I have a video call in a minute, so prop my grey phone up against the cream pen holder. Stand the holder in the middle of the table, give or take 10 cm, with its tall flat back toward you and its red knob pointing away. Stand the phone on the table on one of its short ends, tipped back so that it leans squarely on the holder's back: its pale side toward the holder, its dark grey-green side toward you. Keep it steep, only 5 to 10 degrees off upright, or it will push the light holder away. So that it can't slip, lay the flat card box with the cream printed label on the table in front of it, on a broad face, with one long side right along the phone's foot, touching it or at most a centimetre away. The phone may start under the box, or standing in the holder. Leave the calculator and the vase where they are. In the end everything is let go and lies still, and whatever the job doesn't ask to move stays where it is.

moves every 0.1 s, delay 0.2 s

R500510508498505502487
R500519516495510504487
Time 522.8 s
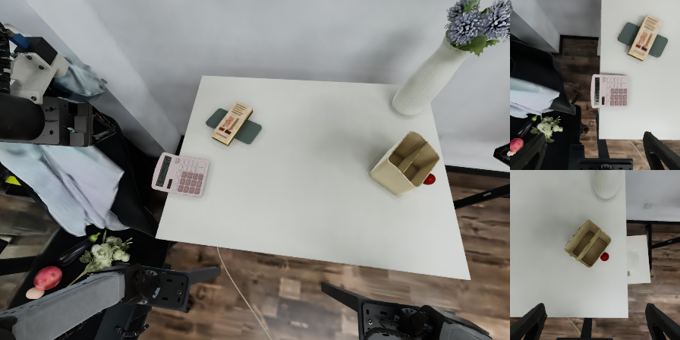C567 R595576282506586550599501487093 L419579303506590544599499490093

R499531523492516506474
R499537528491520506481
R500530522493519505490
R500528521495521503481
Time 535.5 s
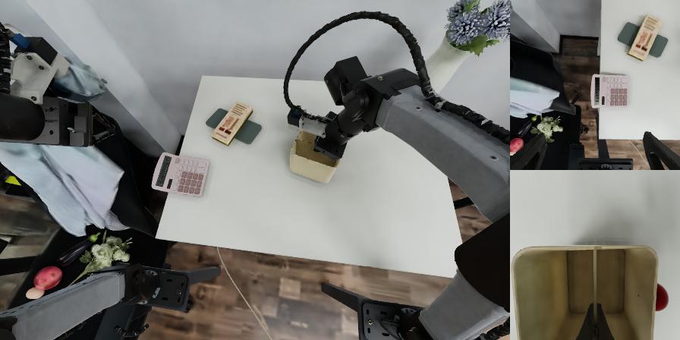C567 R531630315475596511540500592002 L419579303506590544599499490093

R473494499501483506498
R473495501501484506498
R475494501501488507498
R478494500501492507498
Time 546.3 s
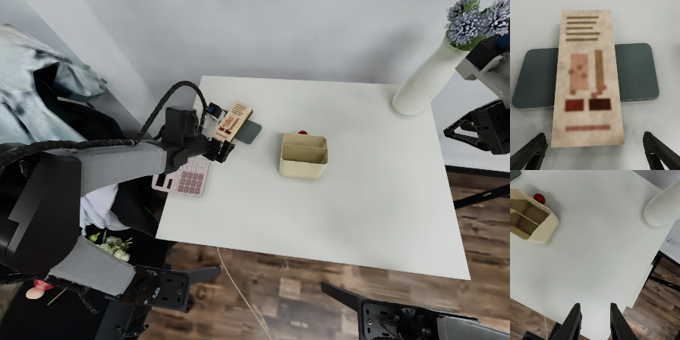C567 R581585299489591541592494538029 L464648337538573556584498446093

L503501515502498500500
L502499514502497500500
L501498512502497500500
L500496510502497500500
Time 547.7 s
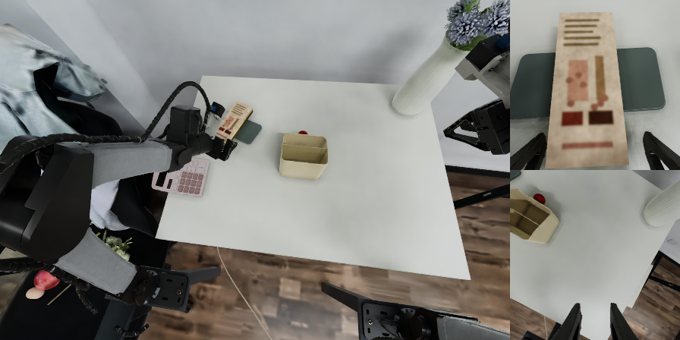C567 R581585299489591541592494538029 L465650339538573557584499446093

L499499504
hold
hold
hold
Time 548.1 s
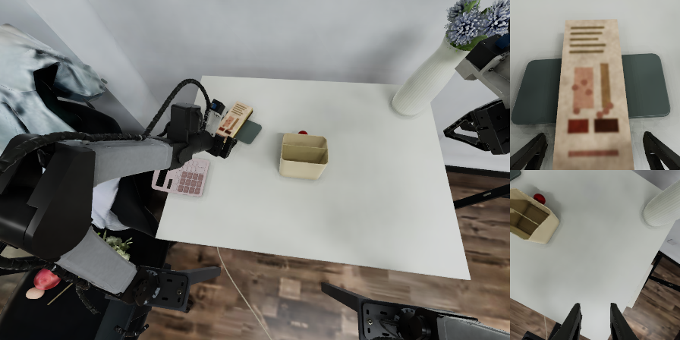C567 R581585299489591541592494538029 L465649341537572559585500447093

L499500500500499500495
L499500500500499500495
L500500500500499500490
L500500500500500499490
L500500500500500499490
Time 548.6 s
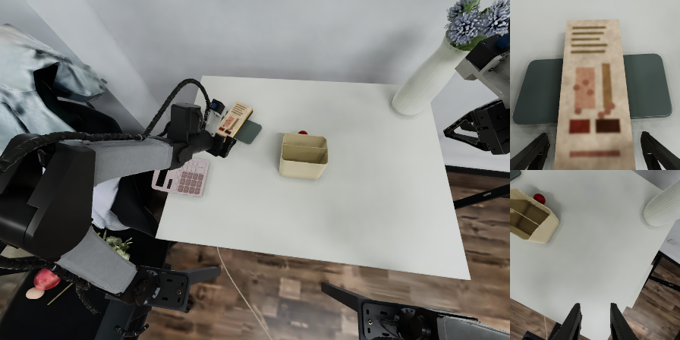C567 R581585299489591541592494538029 L465650341536572559585500447087

L500500500500500499490
L500500499499500499490
L500500499499500499490
L500501499499500499490
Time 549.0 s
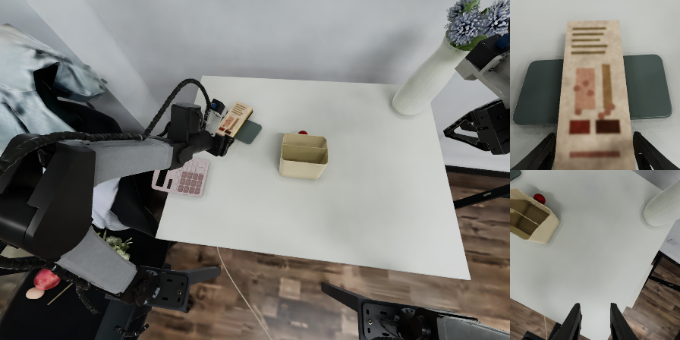C567 R581585299489591541592494538029 L465649341536572559585500447070

L500500499499500500490
L500500499499500500490
L500500499499500500490
L500500499499500499490
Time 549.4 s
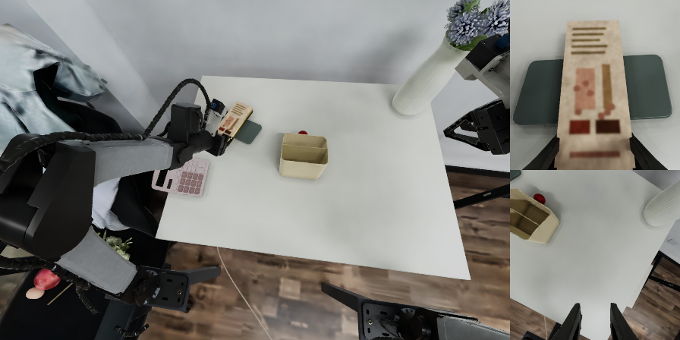C567 R581585299489591541592494538029 L465649341536572559585500447059

L500501499499500499490
L500501499499500500495
L500500499499500500495
L500500499499500499495
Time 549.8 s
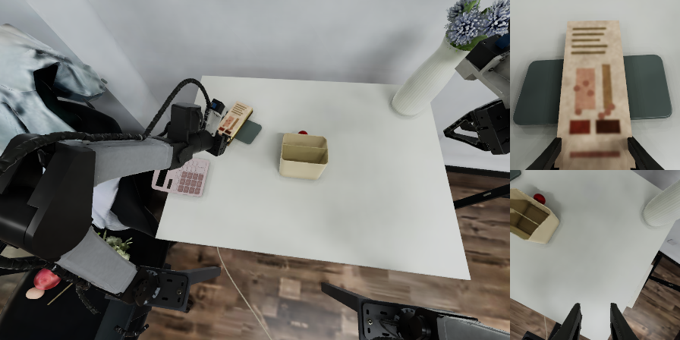C567 R581585299489591541592494538029 L465649341536572559585500447056

L500501499499500499505
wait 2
L500489499
L500478498
L501458496500502500500
L502439493501503499500
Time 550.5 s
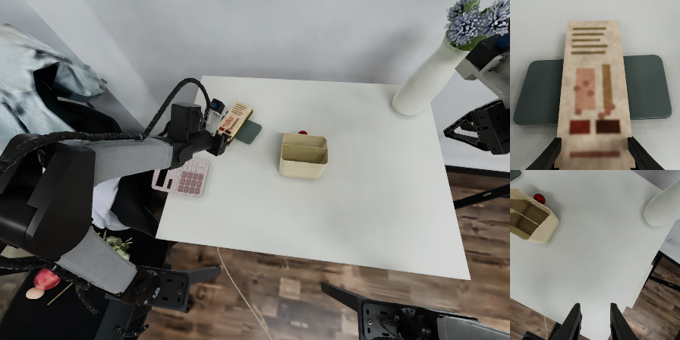C567 R581585299489591541592494538029 L465649342536573559585500448057

L508423487503508499500
L513418480503513498500
L518439466501519499500
L521462456498523500500
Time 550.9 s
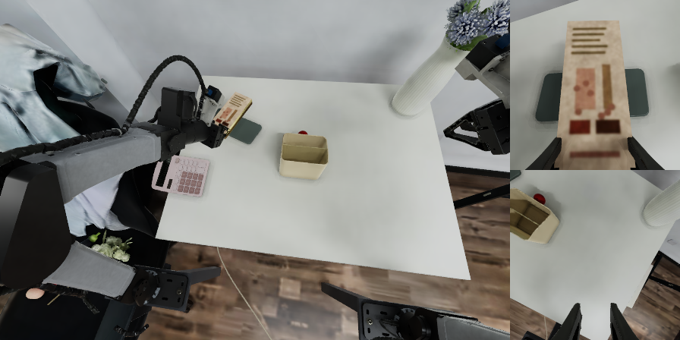C567 R581585299489591541592494538029 L465634341537572558584500446057

L517483459497520501500
L519491459497522501500
L521491458500524499500
L517489466501520498500
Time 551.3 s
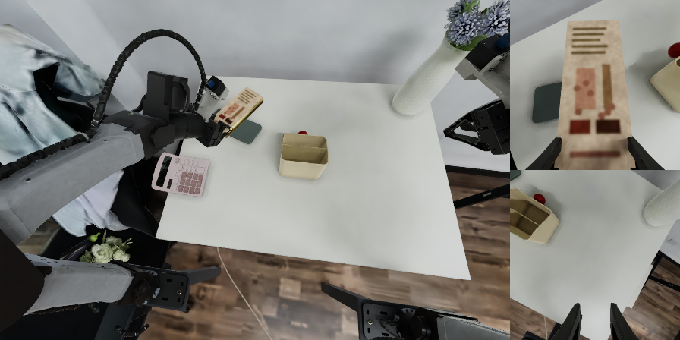C567 R581585299489591541592494538029 L471623332547573550574499432057

L520489462502522498500
L522490459502524498500
L518492465501520498500
L520492461501521498500
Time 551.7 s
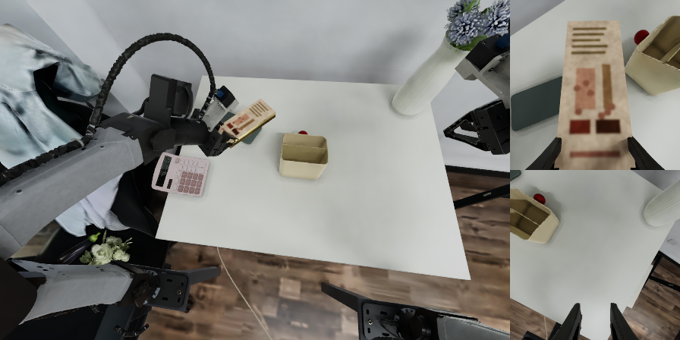C567 R581585299489591541592494538029 L476622324555574540560499420057

L521492459501523498500
L517492465501519498500
L520492462501522497500
L521492460501523497500
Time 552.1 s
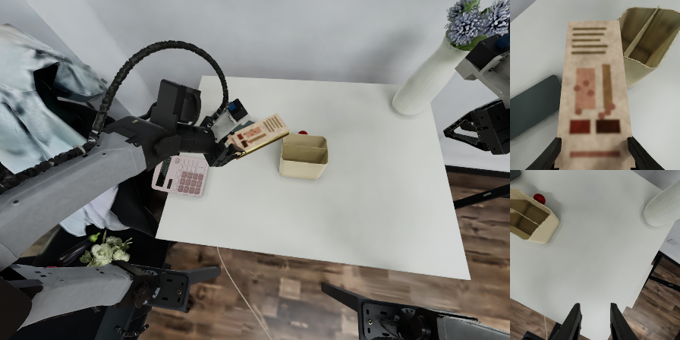C567 R581585299489591541592494538029 L483621315561574529544499410057

L517491466501519497500
L521490462500521497500
L523489461500523496500
L518488468501519496500
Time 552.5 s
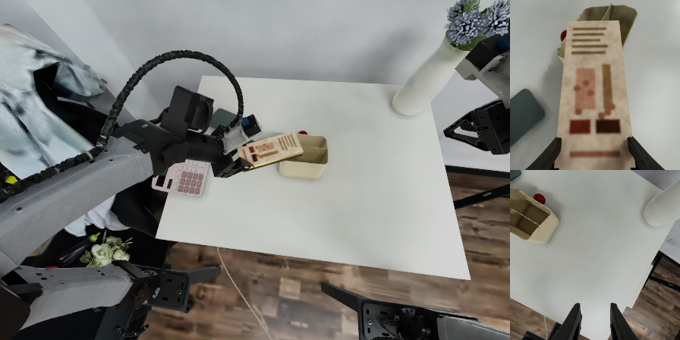C567 R581585299489591541592494538029 L489622306565574517527499404057

L522494467501520495500
L522502468501521496500
L520505471500519496500
L518519474499517497500
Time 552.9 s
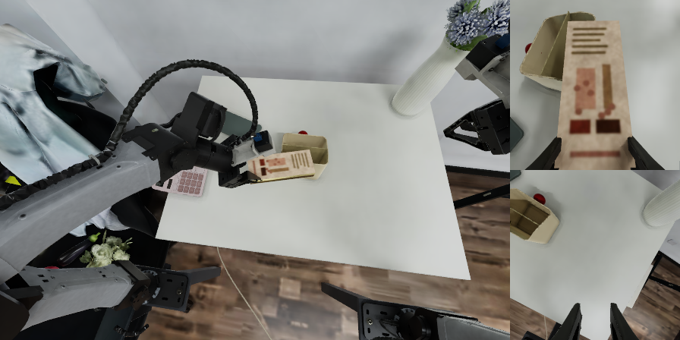C567 R581585299489591541592494538029 L495622298567574506510499400057

L513528479499513497500
L512537480499512497500
L508527483499510496500
L508523489500508495500
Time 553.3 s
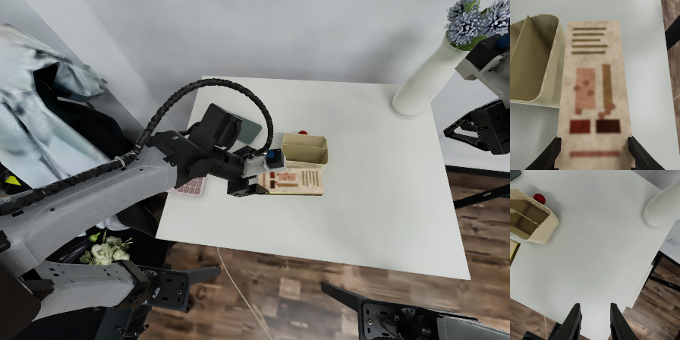C567 R581585299489591541592494538029 L500629292567574496496499400057

L507518494501506494500
L506521494500505495500
L505522492499505496500
L504515491499505496500
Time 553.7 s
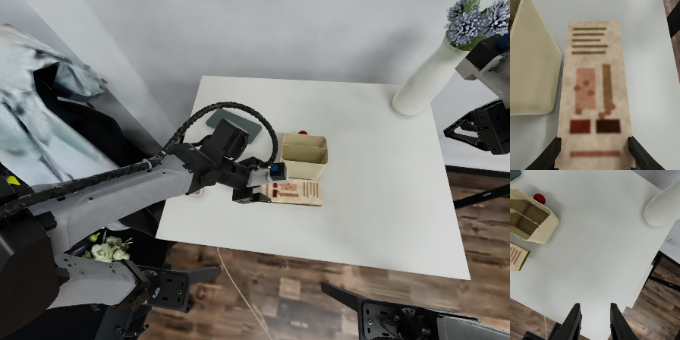C567 R581585299489591541592494538029 L501638290567574493491499400057

L504510494500505495500
L504507496500505495500
L503507496499504496500
L501507496498504497500
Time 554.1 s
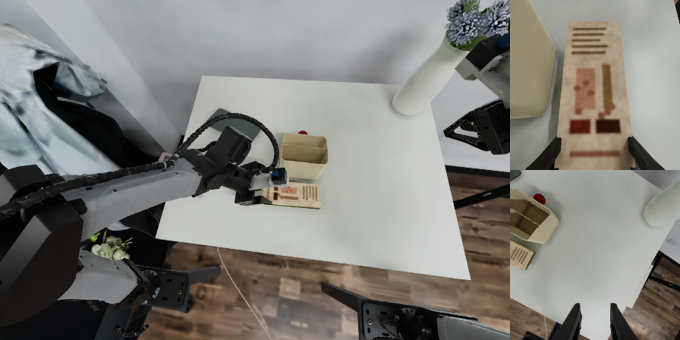C567 R581585299489591541592494538029 L502644290567574493490499401057

L501506496498503497500
L501506497498503496500
L502504497498503496500
L501501496498503496500
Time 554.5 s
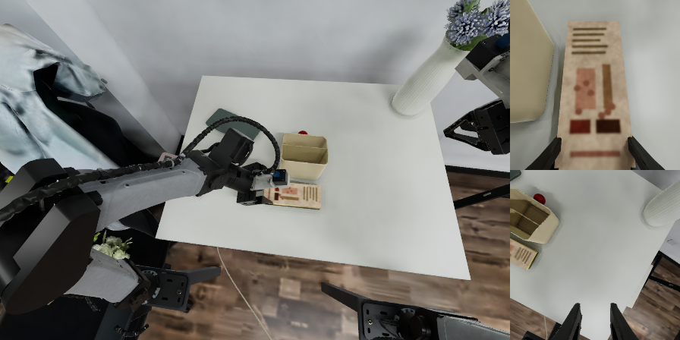C567 R581585299489591541592494538029 L503647291567574492489500401057

L500498495498503496500
L500496495498503496500
L500497495498503496500
L499497495498503497500
